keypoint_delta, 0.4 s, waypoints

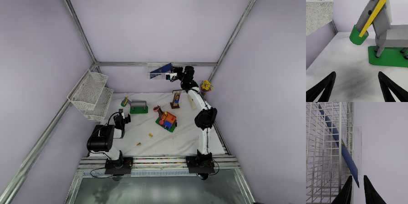R 167 476 752, -51 1 86, -1 -100 1, 23. L -273 812 502, -15 39 91, 99 7 13, 95. Camera 892, 1 77 63, 100 -1 0

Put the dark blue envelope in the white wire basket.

R500497500500503500500494499 L500500500
